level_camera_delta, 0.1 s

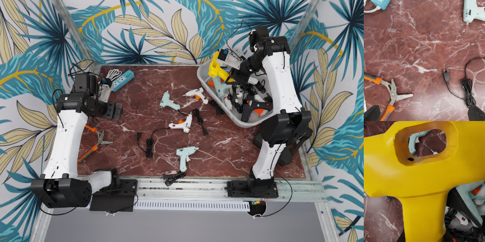R 183 635 549, -47 85 23, 40 -2 92, 33. L -303 686 435, 7 88 47, 98 3 -20, 91. Camera 928, -1 87 49, 100 2 0

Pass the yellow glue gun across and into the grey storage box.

R499496500502499501467 L509492505505503496501
